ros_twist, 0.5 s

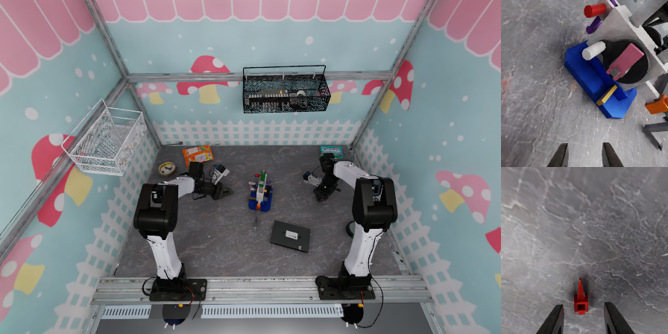R 376 -295 24, 2 0 -100, 71 -71 1, 35. L 384 136 66, 16 -84 -51, -74 -45 51, 28. Camera -125 46 876, 63 -1 -78, -1 -100 0

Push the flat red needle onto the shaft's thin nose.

right_twist: {linear: {x: 0.000, y: -0.001, z: -0.001}, angular: {x: 0.00, y: 0.00, z: 0.00}}
right_gripper: {position: 0.036}
left_twist: {linear: {x: 0.000, y: 0.000, z: 0.000}, angular: {x: 0.00, y: 0.00, z: 0.00}}
left_gripper: {position: 0.028}
